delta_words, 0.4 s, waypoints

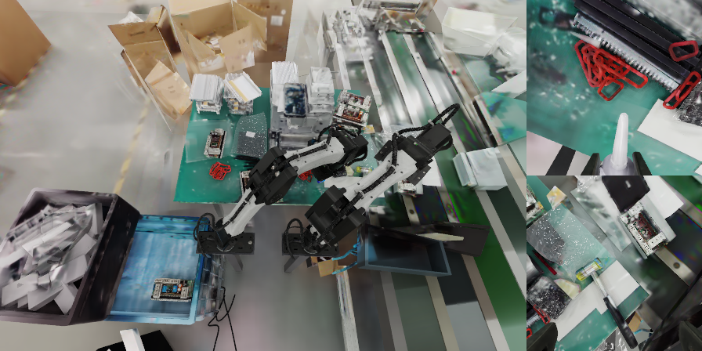R 453 665 391, 38 83 40, 72 0 -69, 94. L 232 806 425, -7 98 19, 89 -2 45, 25. Camera 905, 2 89 46, 100 -2 0

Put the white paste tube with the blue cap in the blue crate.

R right 0 open 1 L left 175 up 28 near 11 tipnear 1 ccw 16 tipleft 1 close 2
